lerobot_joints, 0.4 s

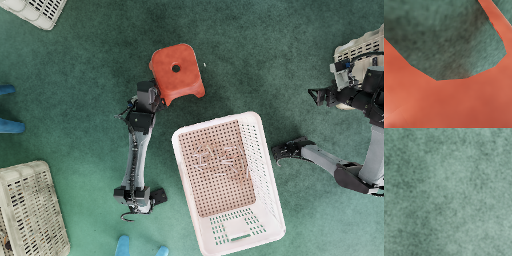R joints -12 78 97 -83 -5 -12, 278 -442 308, 44 0 -90, 3 -100 1, 93. L joints -26 125 113 -44 5 -114, 494 143 156, 46 -33 -83, 88 2 48, 93. Camera 351 86 985, -7 -3 -100, -34 -94 5
{"right_j1.pos": -11.8, "right_j2.pos": 78.0, "right_j3.pos": 96.8, "right_j4.pos": -83.5, "right_j5.pos": -5.4, "right_j6.pos": -12.4, "right_grip.pos": 100, "left_j1.pos": -25.9, "left_j2.pos": 124.7, "left_j3.pos": 112.5, "left_j4.pos": -43.9, "left_j5.pos": 5.3, "left_j6.pos": -114.1, "left_grip.pos": 100}

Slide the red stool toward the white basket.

{"right_j1.pos": -11.8, "right_j2.pos": 78.0, "right_j3.pos": 96.8, "right_j4.pos": -83.5, "right_j5.pos": -5.4, "right_j6.pos": -12.4, "right_grip.pos": 97, "left_j1.pos": -26.2, "left_j2.pos": 124.8, "left_j3.pos": 112.3, "left_j4.pos": -44.3, "left_j5.pos": 6.3, "left_j6.pos": -113.6, "left_grip.pos": 96}
